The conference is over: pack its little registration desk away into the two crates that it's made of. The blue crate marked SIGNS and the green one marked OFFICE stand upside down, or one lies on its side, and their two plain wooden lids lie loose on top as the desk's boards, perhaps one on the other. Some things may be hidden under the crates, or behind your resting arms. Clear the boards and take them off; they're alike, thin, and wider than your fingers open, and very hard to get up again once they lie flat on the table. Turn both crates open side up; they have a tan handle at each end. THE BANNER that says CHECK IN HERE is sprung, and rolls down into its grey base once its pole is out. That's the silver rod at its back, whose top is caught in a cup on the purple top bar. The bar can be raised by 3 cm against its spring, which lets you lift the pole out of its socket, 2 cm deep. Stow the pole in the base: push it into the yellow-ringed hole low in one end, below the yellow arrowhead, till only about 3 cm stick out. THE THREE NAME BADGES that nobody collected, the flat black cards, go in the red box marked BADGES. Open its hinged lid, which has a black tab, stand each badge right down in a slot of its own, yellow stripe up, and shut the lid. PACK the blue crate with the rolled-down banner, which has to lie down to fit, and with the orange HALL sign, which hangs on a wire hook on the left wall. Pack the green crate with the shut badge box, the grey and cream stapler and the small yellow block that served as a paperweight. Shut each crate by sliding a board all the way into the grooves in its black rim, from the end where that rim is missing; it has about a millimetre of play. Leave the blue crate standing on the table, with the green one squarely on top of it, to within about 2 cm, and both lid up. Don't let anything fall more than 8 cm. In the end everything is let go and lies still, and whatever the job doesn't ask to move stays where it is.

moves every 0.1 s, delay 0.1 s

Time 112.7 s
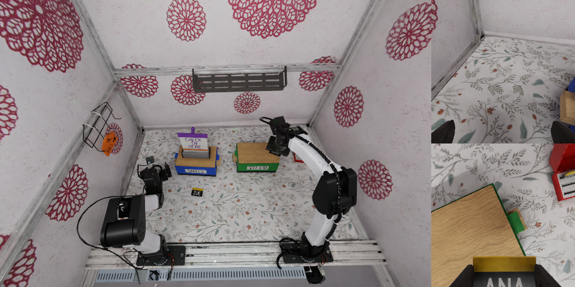C551 R580687387520590539583506445057 L415703380474534590596501528093

R574495470498536498500
R571500470497535498500
R560513473497529497500
R550522477498525497500
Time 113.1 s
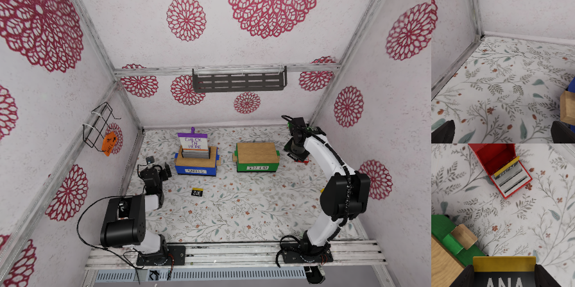C551 R598689380529592527563503423057 L415703380474534590596501528093

R534538485499517496500
R523546494502512496500
R516554503505507496500
R513559510506505496500
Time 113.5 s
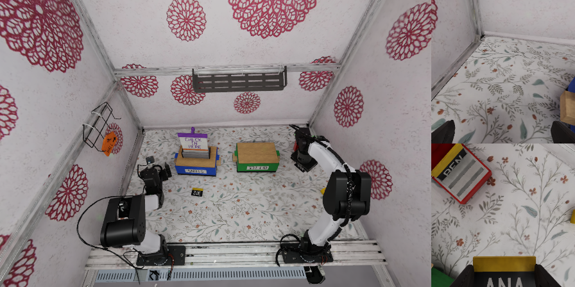C551 R604705373532593517553498415057 L415703380474534590596501528093

R512541514507504495500
R512521515507504495500
R511502514507503495500
R511496511506503495500
